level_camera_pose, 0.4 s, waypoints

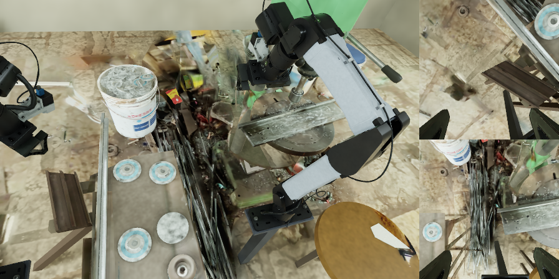R 182 424 577, -14 89 44, 96 0 29, 92. L -392 542 407, 5 96 27, 87 8 -48, 92. Camera 739, 10 76 65, 99 -13 0
R546606394486589544596500529092 L402635352505596527587508452092

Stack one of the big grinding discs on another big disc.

L426655359503600507547505412092
